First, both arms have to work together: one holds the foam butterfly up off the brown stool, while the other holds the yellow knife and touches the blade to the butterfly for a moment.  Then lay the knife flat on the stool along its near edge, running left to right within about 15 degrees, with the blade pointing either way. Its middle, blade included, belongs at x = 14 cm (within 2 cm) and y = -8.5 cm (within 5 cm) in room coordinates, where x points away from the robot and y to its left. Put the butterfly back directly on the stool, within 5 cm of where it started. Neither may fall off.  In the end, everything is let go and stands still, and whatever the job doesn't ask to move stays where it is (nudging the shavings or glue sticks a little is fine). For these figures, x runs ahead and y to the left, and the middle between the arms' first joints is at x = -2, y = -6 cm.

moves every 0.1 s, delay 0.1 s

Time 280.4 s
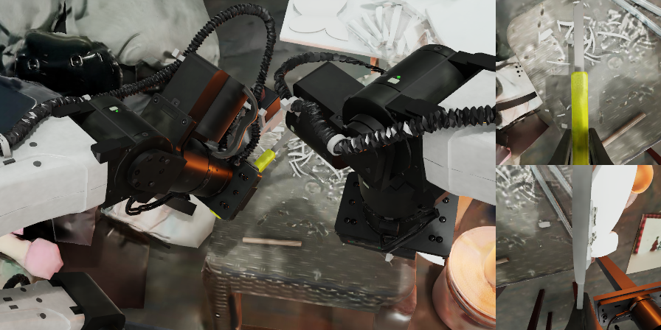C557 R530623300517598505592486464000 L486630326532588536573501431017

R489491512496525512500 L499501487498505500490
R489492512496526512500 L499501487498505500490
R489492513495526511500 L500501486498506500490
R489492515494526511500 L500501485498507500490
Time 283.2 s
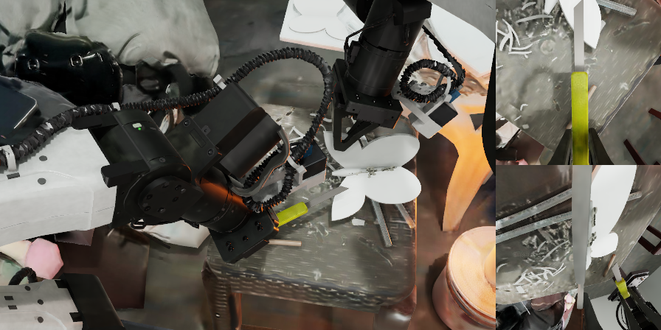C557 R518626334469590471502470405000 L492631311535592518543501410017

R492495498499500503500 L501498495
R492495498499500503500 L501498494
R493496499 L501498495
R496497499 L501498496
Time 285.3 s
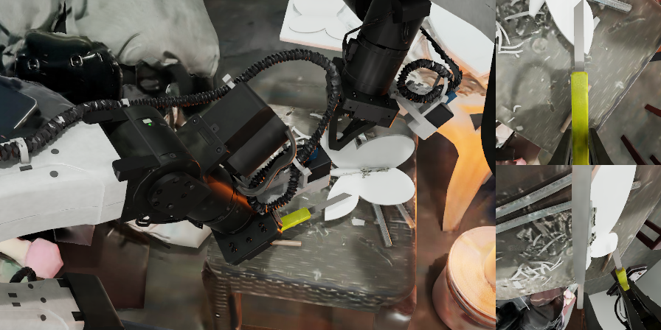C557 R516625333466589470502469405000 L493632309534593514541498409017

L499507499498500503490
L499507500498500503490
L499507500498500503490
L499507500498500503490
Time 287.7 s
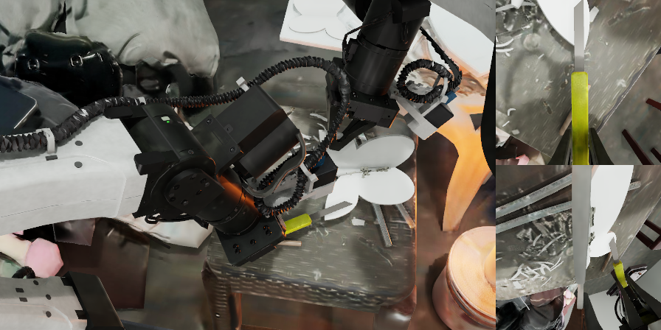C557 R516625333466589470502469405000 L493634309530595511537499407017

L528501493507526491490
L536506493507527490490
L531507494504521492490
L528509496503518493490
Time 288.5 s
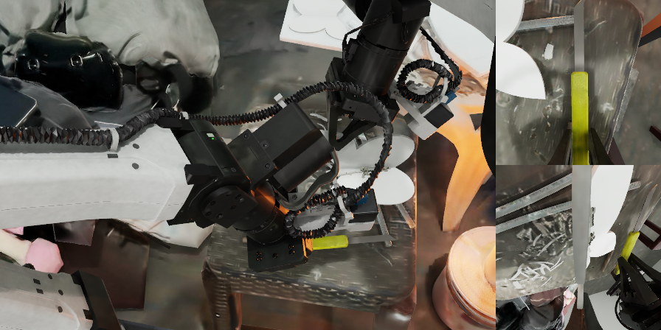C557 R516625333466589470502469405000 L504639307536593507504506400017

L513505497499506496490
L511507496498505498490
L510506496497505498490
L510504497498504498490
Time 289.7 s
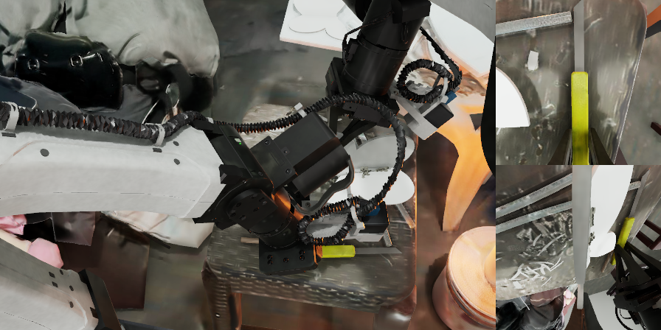C557 R516625333466589470502469405000 L506644307534594503499504400017

L506499498499503497490
L505499498499502497490
L504498499
L503498500
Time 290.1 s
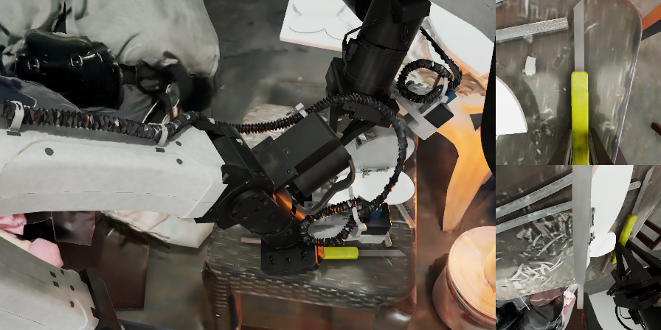C557 R516625333466589470502469405000 L507644306535594502497503400017

hold
hold
hold
hold
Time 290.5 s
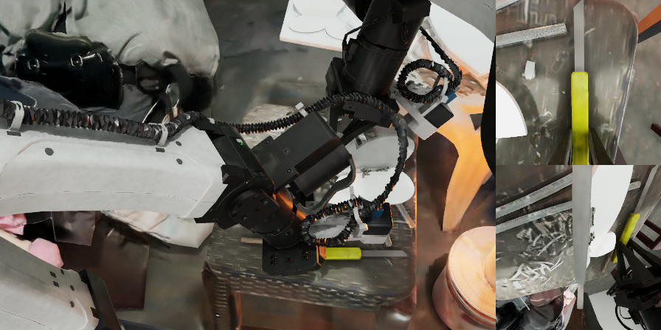C557 R516625333466589470502469405000 L508644306536593501496502400017

hold
L499500500500500500514
L499500500500500500511
L500500500500500500509
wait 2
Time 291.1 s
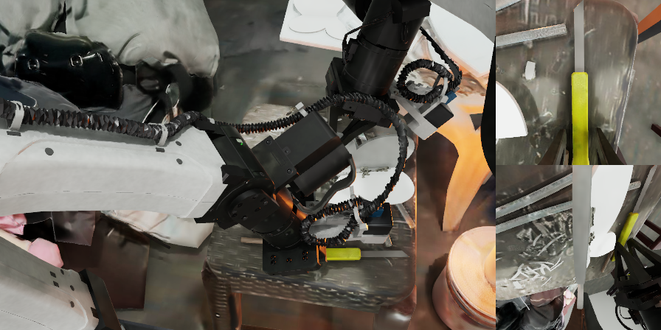C557 R516625333466589470502469405000 L508644306536593501496502400028

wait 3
L497488499502500496500
L494476499505499491500
L483468499504498489500
L472467500502497491500
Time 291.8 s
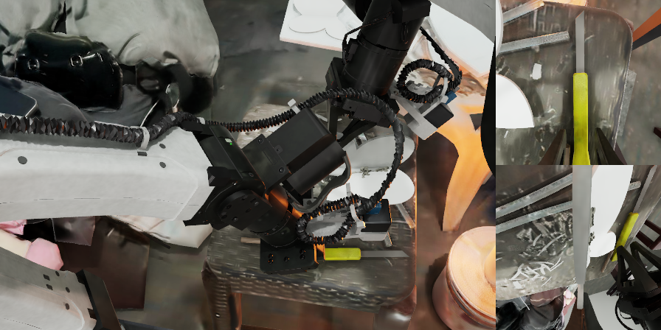C557 R516625333466589470502469405000 L508641306540592503496504400028

L468477500499497495500
L461485496496498500500
L456488492493499502500
L454488492493499502500
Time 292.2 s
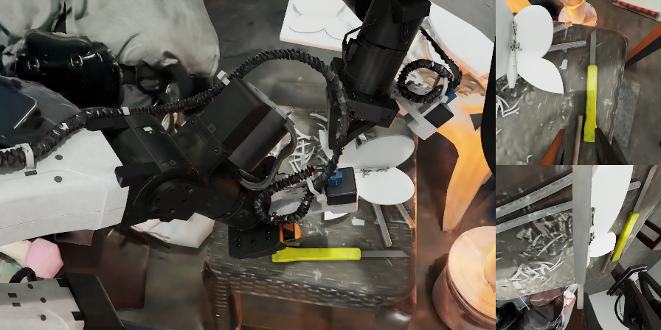C557 R516625333466589470502469405000 L501628309552585509502510400028

R496501492499500501500 L453486491492499501500
R493503484497500501500 L454484489492500501500
R490504477496500501500 L458483488492501500500
R485505468495501502500 L465480487493503499500
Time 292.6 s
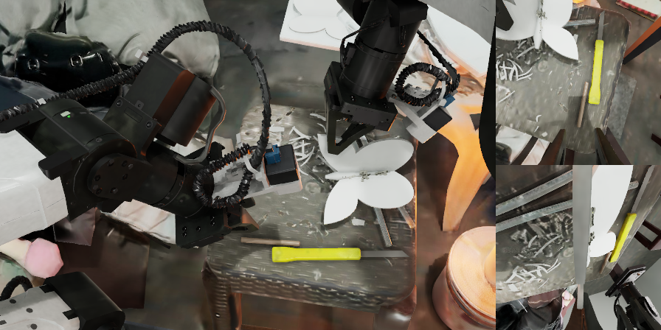C557 R515626331467588467503466406000 L487623311552585510509506401028

R482501463496501504500 L472480486493504499500
R482497468498502505500 L479485485494505499500
R480496468498503506500 L488490485495505499500
R478498468498503507500 L494495485495504499500
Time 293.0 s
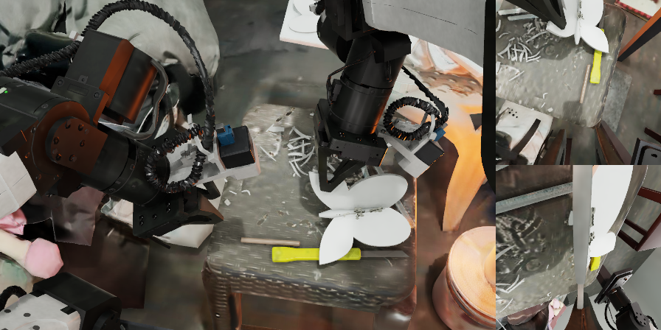C557 R512629320469586460504459409000 L479618311553584507510502401028

R480499469497503507500 L497495488496503499500
R481501473496503506500 L498495491497502499500
R484503479496504505500 L498495493
R486504481496504504500 L499495494
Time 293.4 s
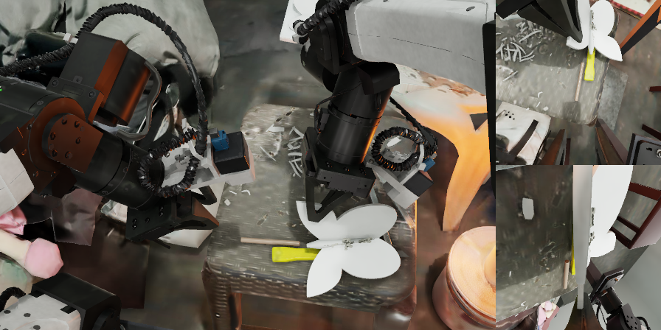C557 R507631310468583456505455411000 L478618310554584504507501400028

R488503483496504504500 L499495495
R490503489496504504500 L499497497
R493503493496504503500 L499499498
R494505495496503503500
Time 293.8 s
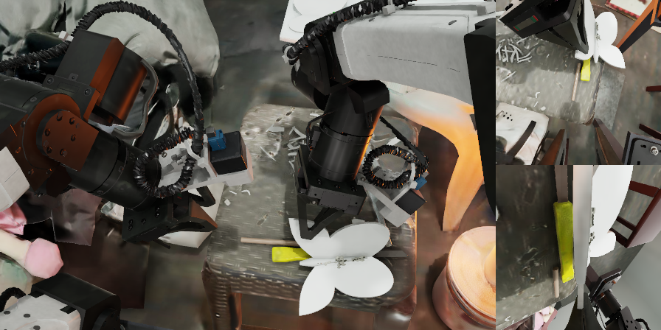C557 R505633307467582453504451413000 L478617308555584503506499400028

R495508495495503502500
R496508494495503502500
R496509494494503501500
R496509494494502501500
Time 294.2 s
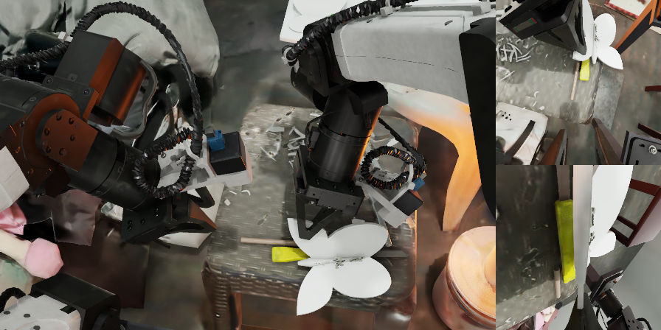C557 R505634307467581452504451413000 L477617308554584502506499400028

R497509494494502501500
R496508494494502501500
R496505495495502502500
R496503495496502502500
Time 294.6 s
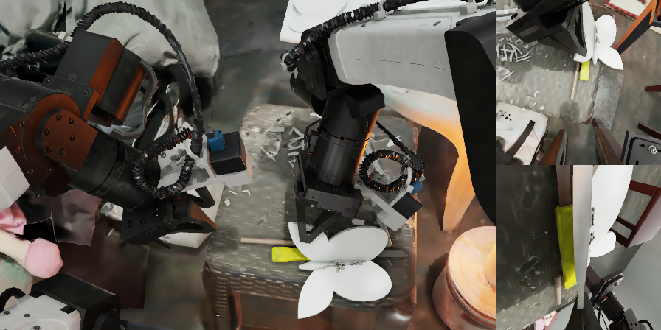C557 R505636306468580450503448414000 L477617308554584502506499400028

R496502495497502502500
R496502496497502502500
R496502496497502502500
R496502496497502502500
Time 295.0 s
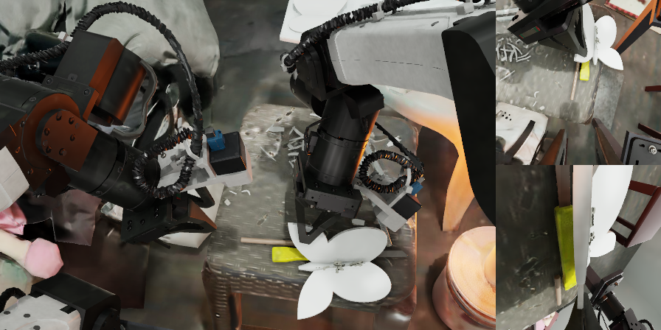C557 R504636306467580450503448415000 L477617308554584502506499400028

R498502496497502501500
R499502496
R500502497
R501501498
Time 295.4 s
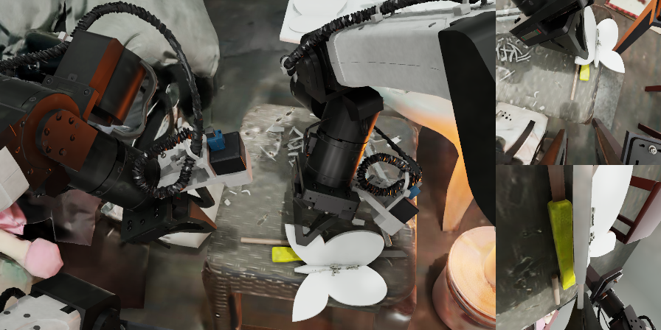C557 R504636306465578449502446416000 L477617308554584502506499400028

hold
hold
hold
hold
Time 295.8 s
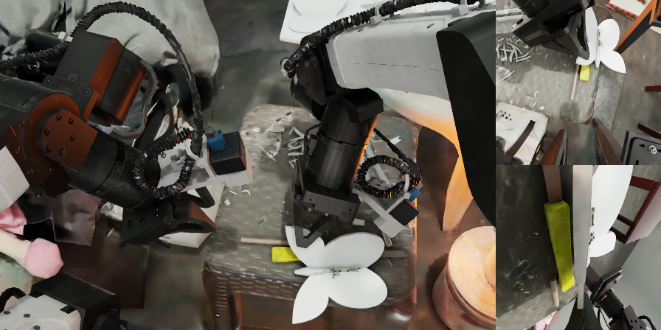C557 R504637305465578448502445416000 L477617308554584502506499400028

R501501501
R501502502
R501502502500500500538
R500501502500500500538
R500500502501500500524
R500500503
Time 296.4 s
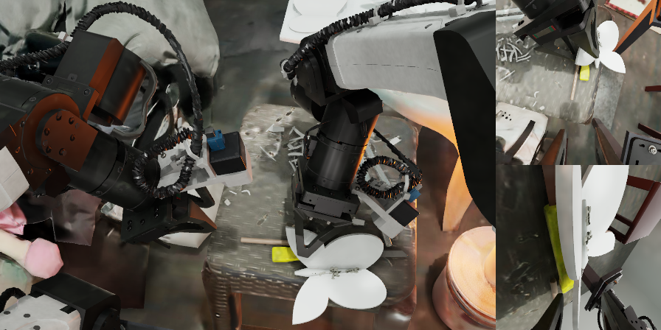C557 R504637305465578448502445417037 L477617308554584502506499400028

R500500503
R500500502
R501500502
R501500502
R505491509504503502500
R509482516508505503500
R513470522513508505500
R516459526517510506500
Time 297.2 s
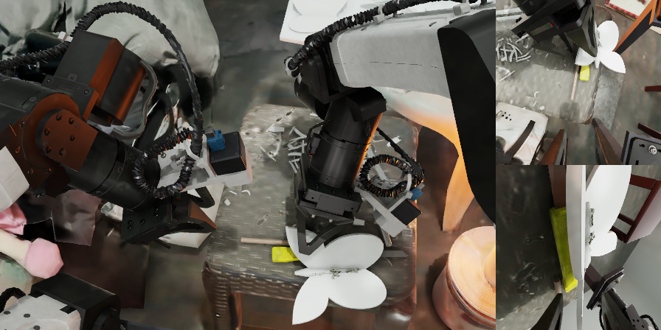C557 R505637307464578450500446416037 L477617308554584502506499400028

R521447526522511507500
R524443523524512507500
R525447517522511506500
R523455512519510505500
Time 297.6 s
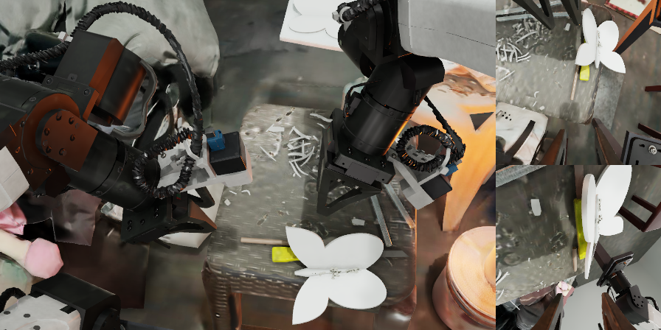C557 R511623315453583471492463407037 L477617308554584502506499400028

R514472505511506503500
R507485500506502501500
R502493498
R501493498
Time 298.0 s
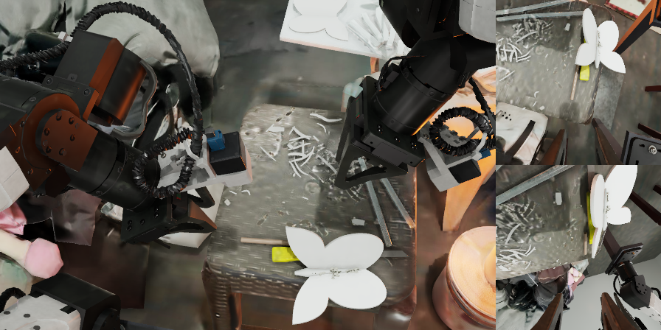C557 R515616318449584484486474405037 L477617308554584502506499400028

R502494498
R502494498
R501494498
R501494497
R501496498
R501499498
R501501498
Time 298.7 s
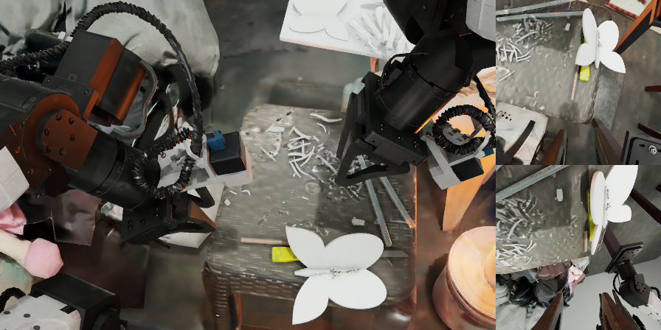C557 R515614318448585486486476404037 L477617308554584502506499400028

R501501498
hold
hold
hold
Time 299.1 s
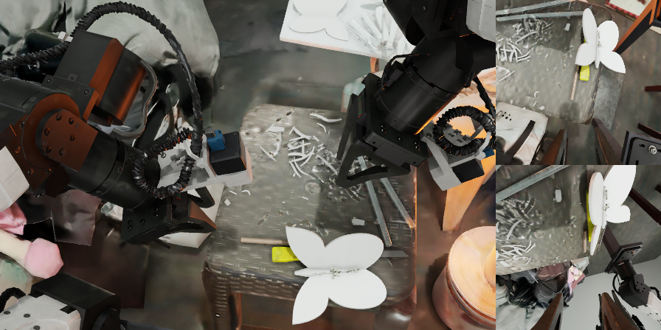C557 R515614318448585486486476404037 L477617308554584502506499400028

hold
hold
hold
hold
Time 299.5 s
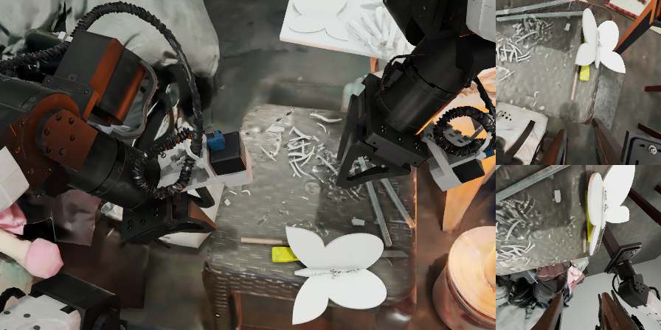C557 R516614318449585486487475404037 L477617308554584502506499400028

hold
hold
hold
hold
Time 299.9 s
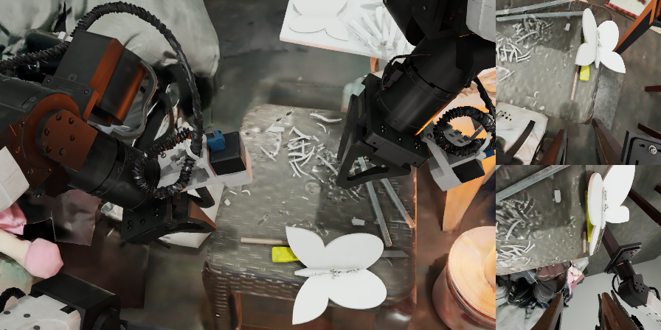C557 R516614318449585486487476404037 L477617308554584502506499400028

hold
hold
hold
hold
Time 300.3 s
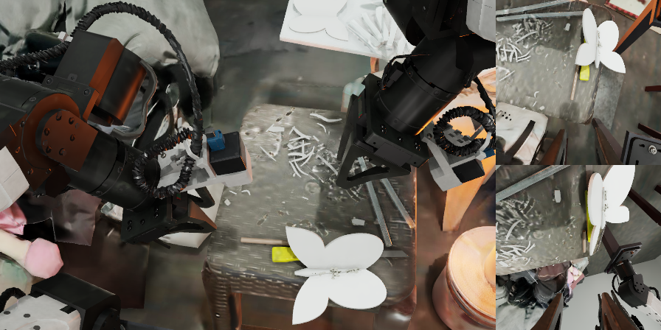C557 R516614318449585486487476404037 L477617308554584502506499400028

done
